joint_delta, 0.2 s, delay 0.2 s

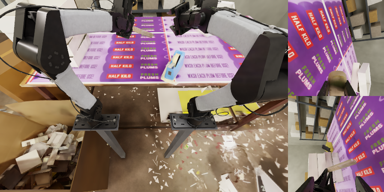R joints 7 67 58 -13 -22 70, 371 -124 296, 81 47 -35, -20 -34 -92, 59. L joints -27 85 66 -11 -24 -85, 426 87 244, 89 0 -46, 44 -32 84, 23. Camera -243 0 552, 58 0 -81, 0 -100 -1

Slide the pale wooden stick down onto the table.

R540474417633448732497 L433416424605419338477
